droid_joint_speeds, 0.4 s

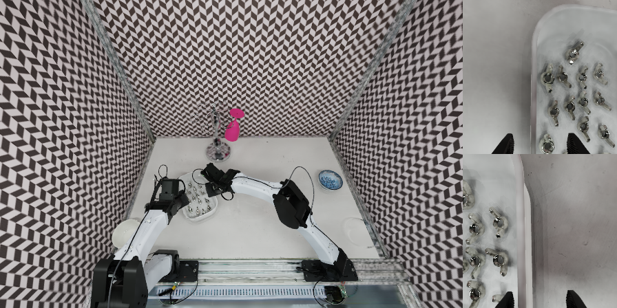R joints 55 138 115 -38 7 31, 342 162 52, 35 32 -88, 42 -89 -16, 42. L joints -3 61 31 -26 -5 -31, 269 310 91, 55 6 -83, 43 -88 22, 43. Camera -114 67 885, 63 0 -78, 0 -100 -1

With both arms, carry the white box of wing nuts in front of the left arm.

[0.00, -0.06, 0.10, -0.19, 0.00, 0.00, 0.52, 0.00, -0.11, 0.14, -0.25, 0.01, 0.00, 0.52]
